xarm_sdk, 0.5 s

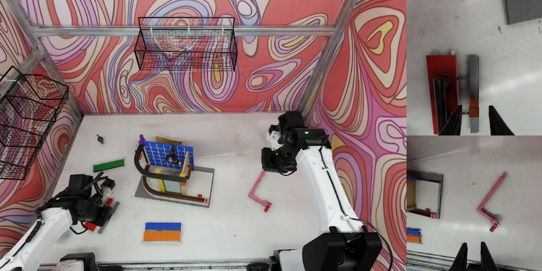R 280 -275 220, 28 18 -94, -1 -98 -19, 13. L 195 294 49, 28 -7 -96, -35 -94 -3, 30. Camera -120 -59 872, 64 -1 -77, -1 -100 0
right.set_servo_cartesian([280.5, -275.3, 220.1, -168.6, -16.1, -4.0])
right.set_gripper_position(132)
left.set_servo_cartesian([194.7, 294.4, 48.6, -178.1, -16.6, -21.0])
left.set_gripper_position(292)

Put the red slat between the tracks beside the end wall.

right.set_servo_cartesian([280.4, -275.2, 220.2, -168.6, -16.0, -3.9])
right.set_gripper_position(138)
left.set_servo_cartesian([204.5, 313.4, 60.5, -179.3, -6.3, -20.2])
left.set_gripper_position(654)
